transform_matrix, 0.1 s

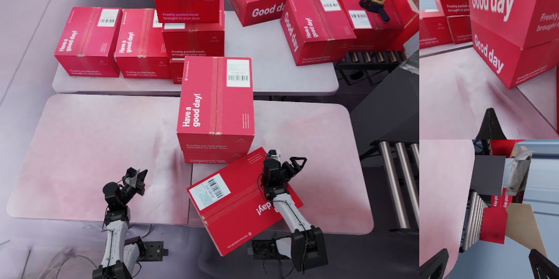R 337 -404 216, 48 -86 -19, 12 -15 98, 94. L 318 274 192, 83 -48 -28, -49 -87 1, 0. Camera -17 0 1248, 42 -1 -91, -1 -100 1
right matrix: 0.872 0.120 0.475 0.337 0.489 -0.153 -0.858 -0.404 -0.030 0.981 -0.192 0.216; gripper: 0.094
left matrix: 0.251 -0.494 0.833 0.318 -0.126 -0.870 -0.477 0.274 0.960 0.015 -0.281 0.192; gripper: 0.000

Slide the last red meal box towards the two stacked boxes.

right matrix: 0.803 0.161 0.574 0.337 0.595 -0.163 -0.787 -0.374 -0.033 0.973 -0.226 0.210
left matrix: 0.254 -0.492 0.833 0.318 -0.126 -0.870 -0.476 0.274 0.959 0.016 -0.283 0.192
